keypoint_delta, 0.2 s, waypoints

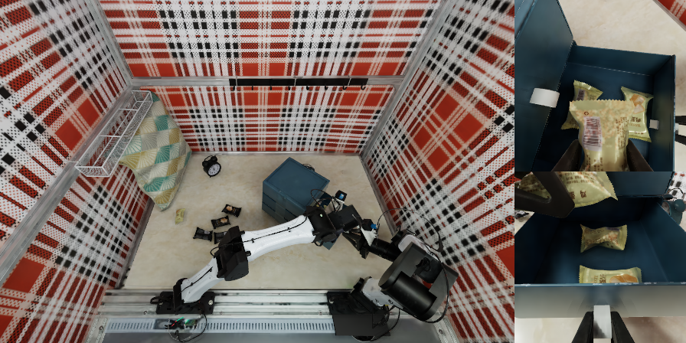R 350 784 338, -70 37 61, 66 1 75, 13. L 258 712 368, 30 73 61, 86 7 -51, 35. Camera 895, 0 77 64, 100 0 0

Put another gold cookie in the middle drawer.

R501499501509501509491501490 L507536526485520477495520475
